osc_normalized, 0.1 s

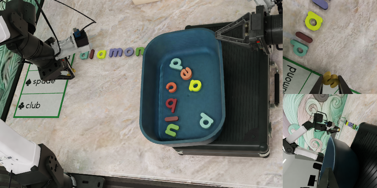R 320 -48 132, -1 100 -4, 24 -3 -97, 0. L 298 367 38, 9 -10 -99, -85 -52 -3, 24. Camera -121 -205 779, 40 40 -83, 17 -92 -36

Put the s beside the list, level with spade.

[0.000, 0.000, 0.000, 0.000, 0.000, 0.000, 1.00, 0.002, 0.001, -0.019, -0.002, 0.000, -0.004, 0.57]
